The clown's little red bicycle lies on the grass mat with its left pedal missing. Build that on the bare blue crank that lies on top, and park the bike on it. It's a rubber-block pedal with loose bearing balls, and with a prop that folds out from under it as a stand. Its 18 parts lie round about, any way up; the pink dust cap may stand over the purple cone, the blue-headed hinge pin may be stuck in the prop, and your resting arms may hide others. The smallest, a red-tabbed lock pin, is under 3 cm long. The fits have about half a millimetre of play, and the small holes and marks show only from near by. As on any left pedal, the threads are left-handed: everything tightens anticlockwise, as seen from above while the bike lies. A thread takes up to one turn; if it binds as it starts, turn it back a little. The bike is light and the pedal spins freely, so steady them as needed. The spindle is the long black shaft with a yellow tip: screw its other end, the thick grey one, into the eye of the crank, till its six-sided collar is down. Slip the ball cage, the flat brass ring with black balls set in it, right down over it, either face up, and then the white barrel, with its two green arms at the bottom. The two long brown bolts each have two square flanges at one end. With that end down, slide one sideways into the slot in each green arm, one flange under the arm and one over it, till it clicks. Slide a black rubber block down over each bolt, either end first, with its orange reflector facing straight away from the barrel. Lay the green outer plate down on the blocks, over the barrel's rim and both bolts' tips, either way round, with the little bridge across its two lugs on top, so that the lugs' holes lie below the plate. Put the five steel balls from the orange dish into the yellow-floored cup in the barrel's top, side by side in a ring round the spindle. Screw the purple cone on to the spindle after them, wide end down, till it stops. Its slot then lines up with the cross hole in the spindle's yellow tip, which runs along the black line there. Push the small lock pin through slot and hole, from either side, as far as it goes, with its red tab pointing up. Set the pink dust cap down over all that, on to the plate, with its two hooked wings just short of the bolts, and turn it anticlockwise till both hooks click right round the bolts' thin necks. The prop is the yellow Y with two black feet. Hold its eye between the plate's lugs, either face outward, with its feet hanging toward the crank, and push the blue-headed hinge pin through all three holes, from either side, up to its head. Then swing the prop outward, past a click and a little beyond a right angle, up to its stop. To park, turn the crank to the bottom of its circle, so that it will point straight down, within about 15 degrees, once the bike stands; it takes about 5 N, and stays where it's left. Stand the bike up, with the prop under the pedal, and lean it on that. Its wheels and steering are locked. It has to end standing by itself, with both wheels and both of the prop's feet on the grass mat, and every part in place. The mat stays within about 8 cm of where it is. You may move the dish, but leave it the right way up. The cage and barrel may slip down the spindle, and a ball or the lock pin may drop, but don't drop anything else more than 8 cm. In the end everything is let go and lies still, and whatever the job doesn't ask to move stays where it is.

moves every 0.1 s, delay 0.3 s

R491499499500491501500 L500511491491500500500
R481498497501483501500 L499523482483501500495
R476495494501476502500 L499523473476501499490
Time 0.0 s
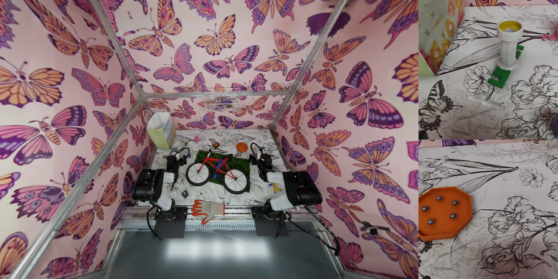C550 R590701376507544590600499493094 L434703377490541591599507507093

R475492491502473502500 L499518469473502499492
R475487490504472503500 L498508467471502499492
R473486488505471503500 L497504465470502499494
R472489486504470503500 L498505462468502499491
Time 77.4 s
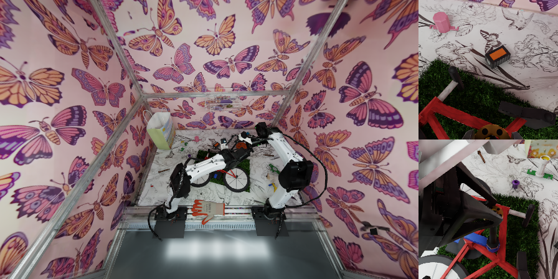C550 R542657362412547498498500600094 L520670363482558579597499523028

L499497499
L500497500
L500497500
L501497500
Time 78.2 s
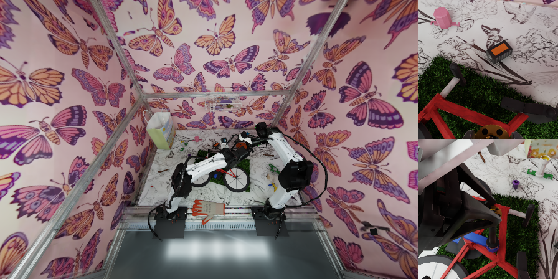C550 R542657362412547498498500600094 L520670362481562577597502522028

L500497501
L500497501
L500498500
L500498500
L500498500
L499497501
L499497502502500499490
L499497502
L499496502
L498497502503500500490
L498497502
L498497502
L497497501
L497496501
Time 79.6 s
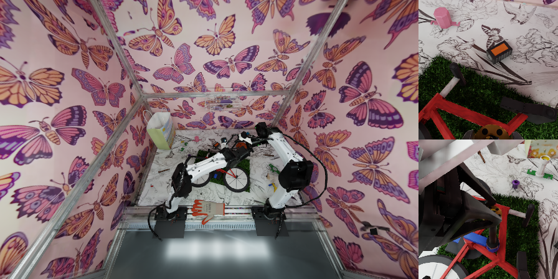C550 R542657362412547498498500600094 L520670362481561577597502523028

L498496501
L498496500
L498497500
L498497500
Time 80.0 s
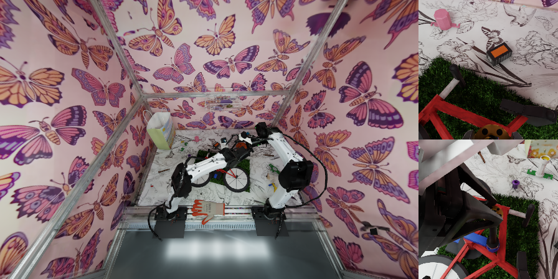C550 R542657362412547498498500600094 L520670362481560577597501523028

L498497500
L498497500
L499498500
hold
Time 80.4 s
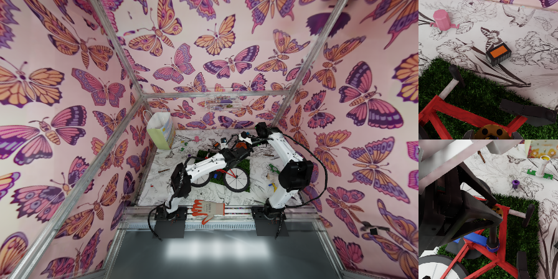C550 R542657362412547498498500600094 L520670362482560578597501523028

hold
hold
L500502500
L501504501500500499490
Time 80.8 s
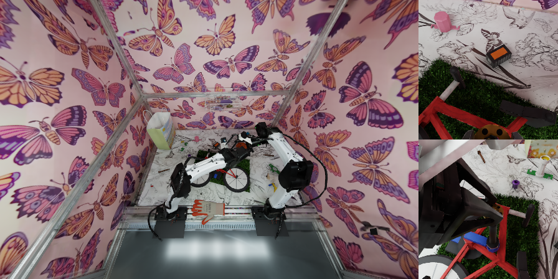C550 R542657362412547498498500600094 L519669363481560578597501523028

L501508500
L500511500
L500510500
L501512500499500500490
L502511501
L502511500
L502510500
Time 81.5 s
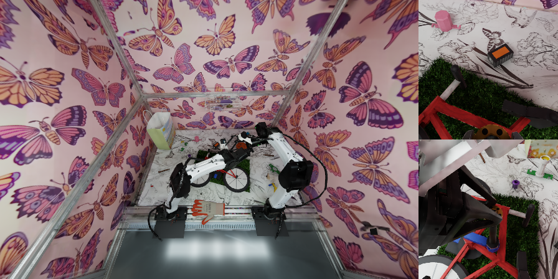C550 R542657362412547498498500600094 L519671362481559578597501523028

L502507500
L502505501
L502505500
L502505500
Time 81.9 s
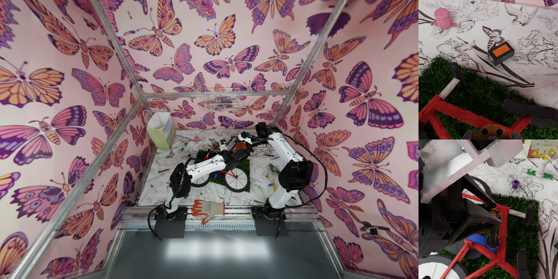C550 R542657362412547498498500600094 L519673362481559578597501523028

L501505500
L501504500
L501504500
L501503500
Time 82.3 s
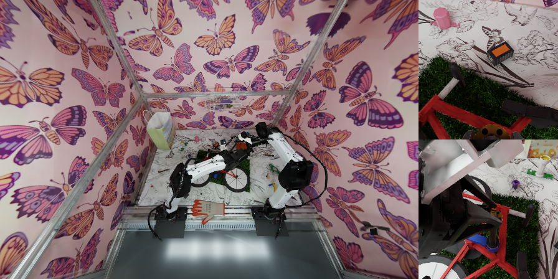C550 R542657362412547498498500600094 L519673363481559579597501523028

L501503500
L501503500
L501503500
L501503500
L501503500
L501503500
L501503500
L500502500
L500502500
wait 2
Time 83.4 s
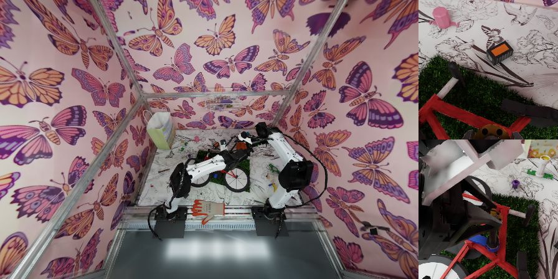C550 R542657362412547498498500600094 L519673363481559578597500523028

L501503501
L502505501500500499490
L502509501
L501513501
L500510501
L501509501
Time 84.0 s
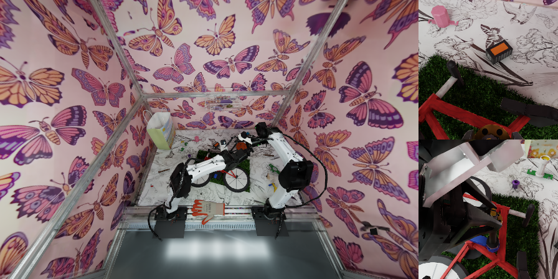C550 R542657362412547498498500600094 L519674363482559578597500523028

L501508501499500500490
L501509500
L501509500
L501511500
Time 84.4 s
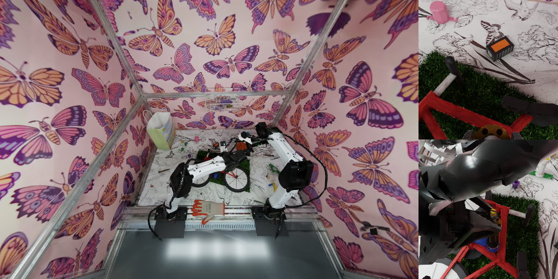C550 R542657362412547498498500600094 L519677363481560578597500523028

L501512500
L501509500
L501506500
L501504500
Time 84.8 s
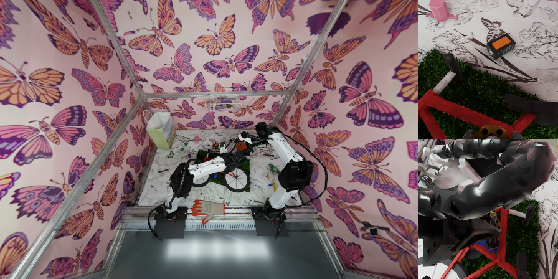C550 R542657362412547498498500600094 L519680363481560578597501523028

L501503500
L501503500
L501503500
L500502500
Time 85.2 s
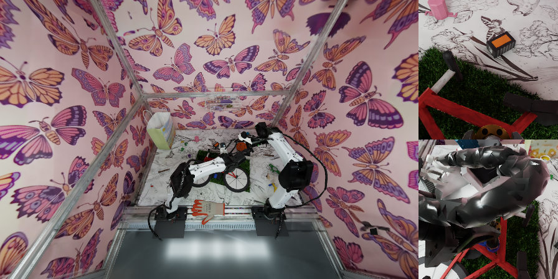C550 R542657362412547498498500600094 L519681363481560578597501523028

hold
hold
hold
hold
L500500500500500500518
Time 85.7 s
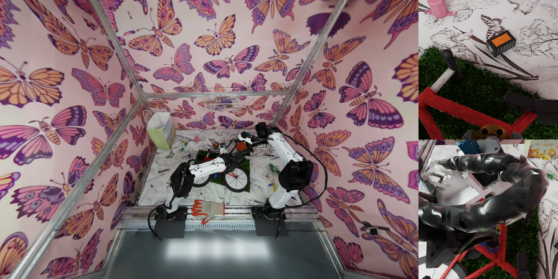C550 R542657362412547498498500600094 L519682363481560578597501523028

L500500500500500500518
L500500500500500500516
hold
hold
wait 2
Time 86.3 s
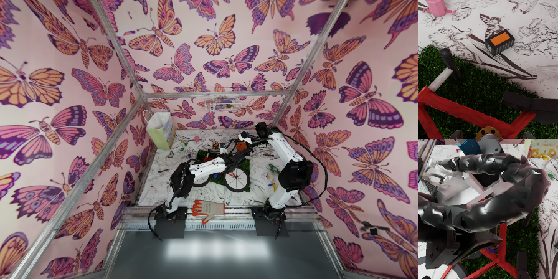C550 R542657362412547498498500600094 L519682363482561577597500523044

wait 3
R503506501500500508500 L497497494500499502500
R505512501499501515500 L495495488499498503500
R507517500499500521500 L498484479500498502500
R509512504502501524500 L501473474501498500500
R505501505505500519500 L506460472504499496500
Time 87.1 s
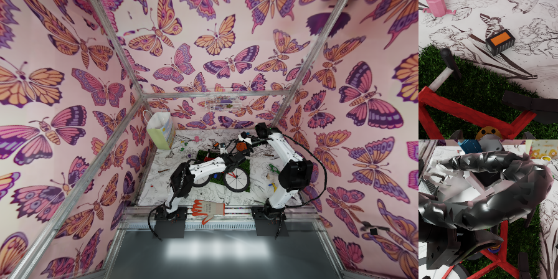C550 R542657362411546498498500600094 L519682362482561577597500523044

R501497505505499513500 L505453474505498493500
R499494504505499508500 L500453478506497493500
R500495502503500505500 L497447479506497491500
R500497502502500504500 L495442478507498490500
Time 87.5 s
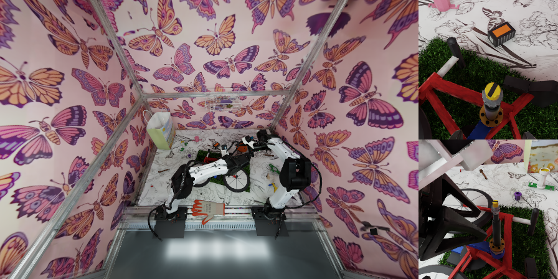C550 R545664361405530498499504600094 L520679356481562576597502523044

R501498501 L494439477507498489500
R501498501 L491437476507498488500
L489438474506499488500
L485443475504499489500
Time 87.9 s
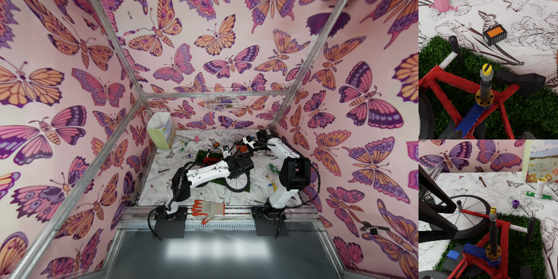C550 R544663362403524498498500600094 L523669348485561577597495523044

L485451485498503489500
L487459496492507489500
L483475512488508492500
L480486526487507494500
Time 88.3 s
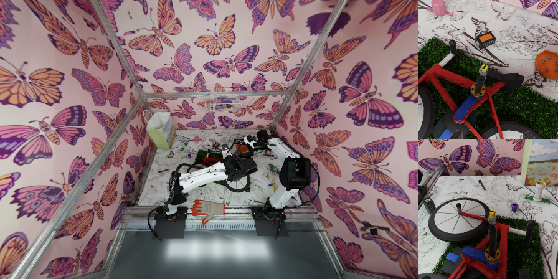C550 R544662362403523499498499600094 L524655341492560579596484522044

L480495530489507496500
L484501529490508496500
L486505527491510496500
L486504529492511496500
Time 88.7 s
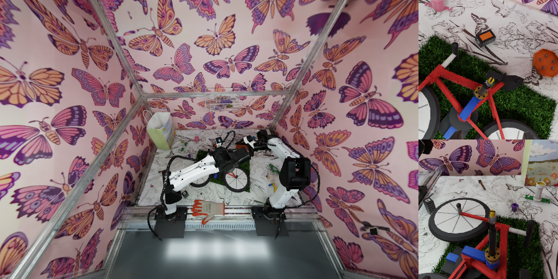C550 R544662362403522498498499600094 L517649346497568573596481522044

L484501530494511495500
L484498530496512493500
L483496529497513493500
L492491519499511493500
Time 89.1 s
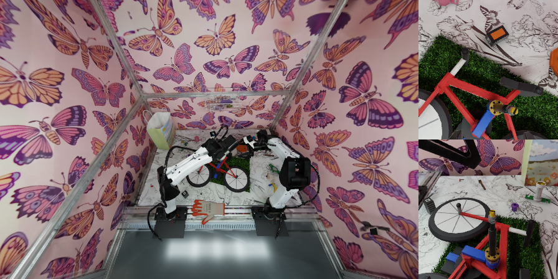C550 R544662362403522498498499600094 L510655357498577564597485521044

L492488519501511492500
L489490521502512492500
L482492525502513492500
L486487521503510492500
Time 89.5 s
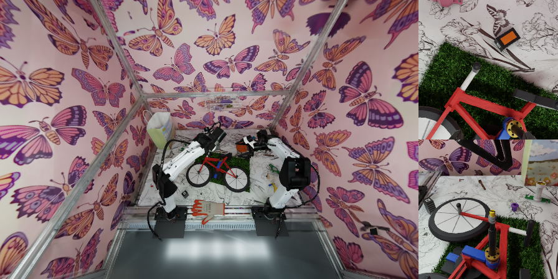C550 R544662362403522498498499600094 L501659367501581559597486519044

L487484521506511492500
L486483520507513492500
L480485524507513492500
L484482521508510493500
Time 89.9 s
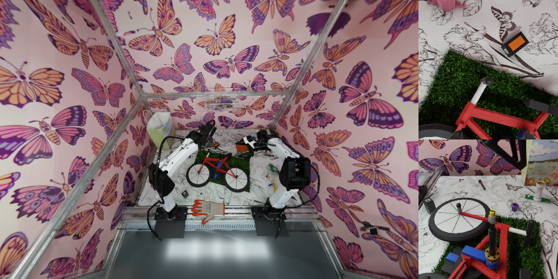C550 R544662362403522498498499600094 L493663375506583555598483514044

L484480520510511493500
L483480518511513493500
L477479521512514493500
L481477519512511494500
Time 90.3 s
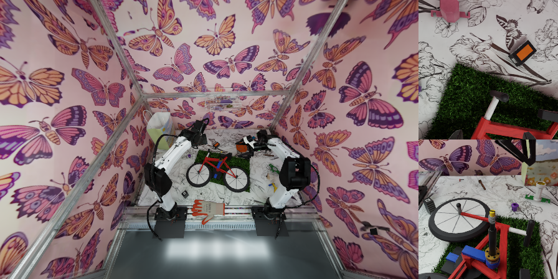C550 R544662362403522498498499600094 L484665381512583554598481508044

L482476517514512494500
L481476515515513495500
L475475517516514495500
L480472516516511496500
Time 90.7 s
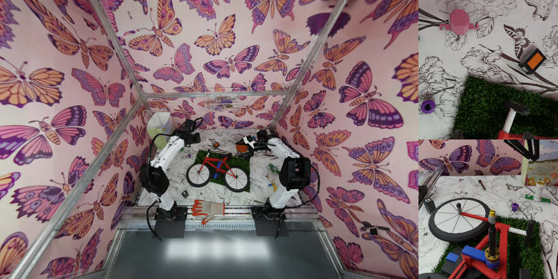C550 R544662362403522498498499600094 L474666387517581555598478502044

L480471516518512497500
L480472515520513498500
L474472517522514498500
L478470515521511499500
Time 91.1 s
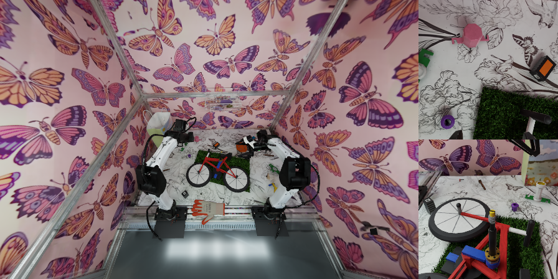C550 R544662362403522498498499600094 L464667391522579558597477496044

L480472519523511500500
L482473521525511501500
L476476524528511501500
L481474520524509501500
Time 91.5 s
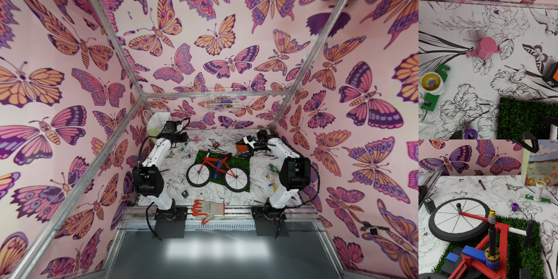C550 R544662362403522498498499600094 L452668395526573564597477487044

L485480522524508502500
L490487524524509503500
L487500525523509503500
L486512522520508503500
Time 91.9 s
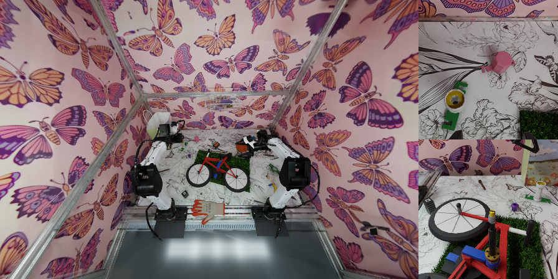C550 R544663362403522498498499600094 L443671399528565571596480481044

L488517519519508503500
L494517515518508503500
L498505514517508503500
L498504511517508503500
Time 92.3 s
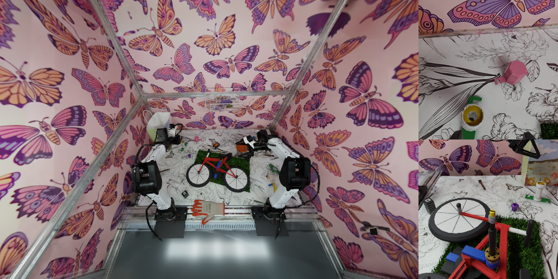C550 R544663362403522498498499600094 L438677403529558576596484475044

L497507508518508503500
L496515503517508503500
L497512503515507503500
L499504503515507503500
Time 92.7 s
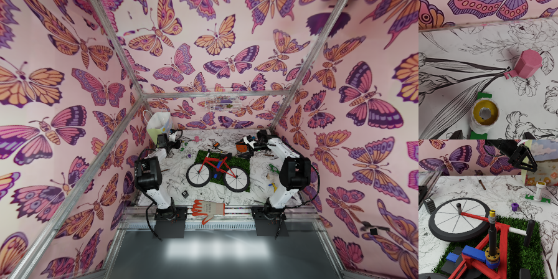C550 R544663362403522498498499600094 L435690404531553579595488471044

L500495503516507504500
L501494502516507504500
L501496501514507503500
L501495501513506502500
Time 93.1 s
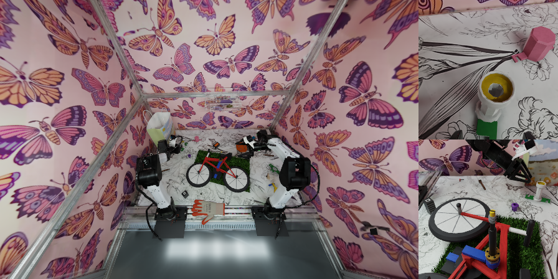C550 R544663362403523498498499600094 L433701401532552579594490469044

L502491502512506502500
L502489503511505502500
L502489504511505502500
L502491502510505502500
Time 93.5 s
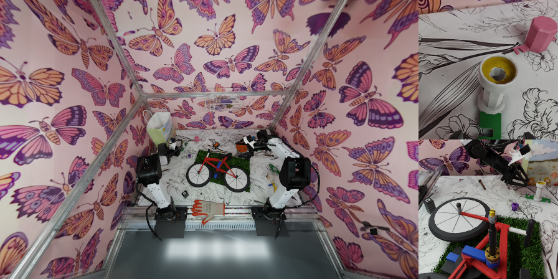C550 R544663362403523498498499600094 L432706399533548581594494466044

L502494501509505502500
L502492502508505501500
L503489504508505501500
L503486504508504501500
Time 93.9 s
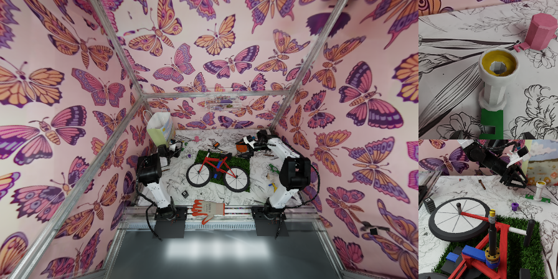C550 R545663362403523498498499600094 L432708398533546582593496465044

L503486504508504501500
L504487504508504501500
L504486504507504501500
L503488504506504500500
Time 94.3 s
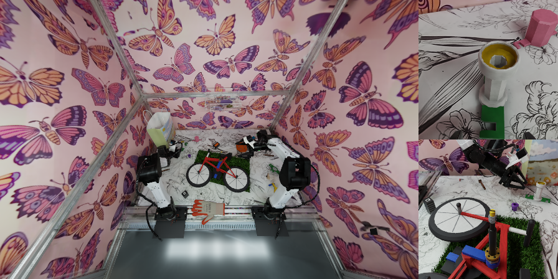C550 R545663362403523498498499600094 L432709398534545583593496464044

L502492502504503500500
L501494502503501500500
L500497502
hold
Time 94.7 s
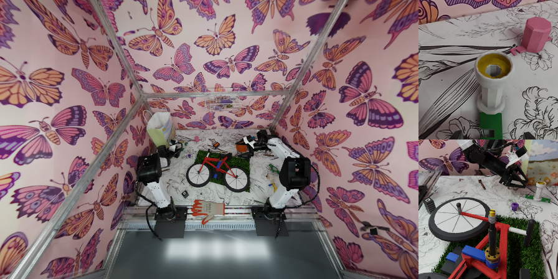C550 R545663362403523498498499600094 L432706399536541584592498461044

hold
hold
hold
L503505508
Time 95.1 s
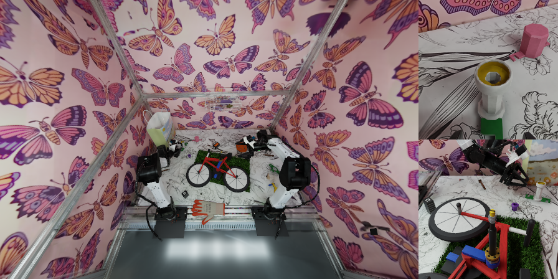C550 R545663362403523498498499600094 L432705399536539584592500461044

L506509516501499501500
L509513523501500501500
L510512526
L509508524
L505504521
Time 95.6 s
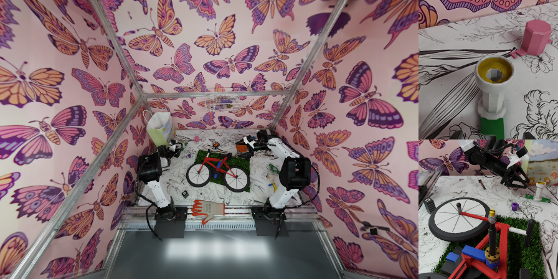C550 R545663362403523498498499600094 L433708401537540584592499460044

L503502518502498500500
L502500517
L501499516
L502500514
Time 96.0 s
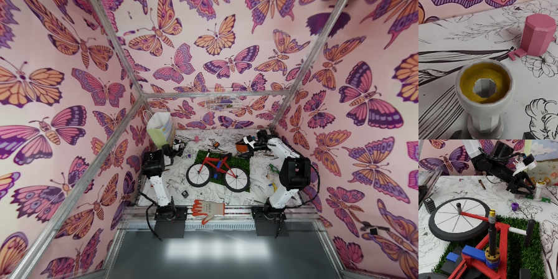C550 R545663362403523498498499600094 L437713406538540583591500458044

L502501513
L502502513
L502501512
L500499510
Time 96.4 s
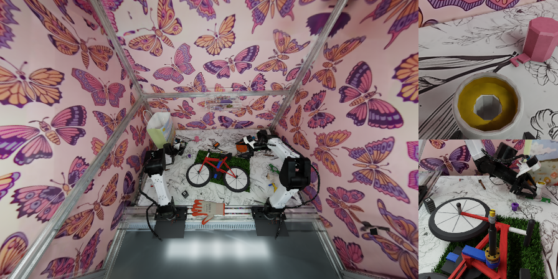C550 R545663362403523498498499600094 L438714409538539583591500458044

L499498508
L498497507
L498498506
L498498506
